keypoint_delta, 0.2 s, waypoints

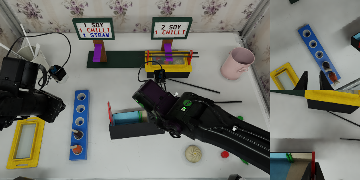R 83 564 259, 1 83 56, 99 -8 9, 4. L -243 536 247, 19 90 39, 90 0 -44, 20. Camera 717, 0 87 49, 100 0 0

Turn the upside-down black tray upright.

R492516502509441562500443557 L500500500504500498496500502
